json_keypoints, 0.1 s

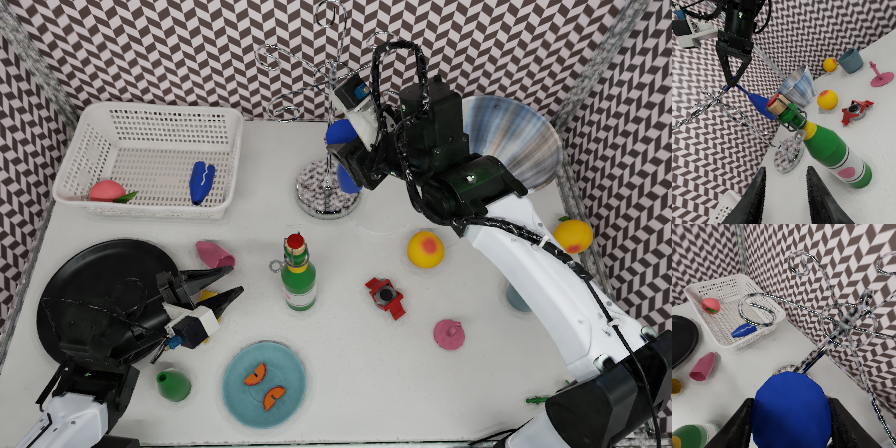R 439 -38 316, 67 57 -47, 70 -69 18, 59. L 250 137 208, 50 -86 -1, -62 -35 -71, 34. Camera -12 4 851, 49 -4 -87, -2 -100 3
{"right": {"points": [357.6, -106.6, 372.2, 410.9, -11.5, 308.6, 466.2, -65.5, 322.6]}, "left": {"points": [190.0, 240.6, 208.9, 233.7, 127.4, 188.7, 267.0, 146.4, 227.0]}}

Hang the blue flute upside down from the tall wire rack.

{"right": {"points": [359.5, -106.0, 368.0, 407.3, -6.8, 301.8, 472.0, -69.8, 317.7]}, "left": {"points": [190.2, 240.8, 209.0, 233.8, 127.5, 188.7, 267.3, 146.6, 227.1]}}
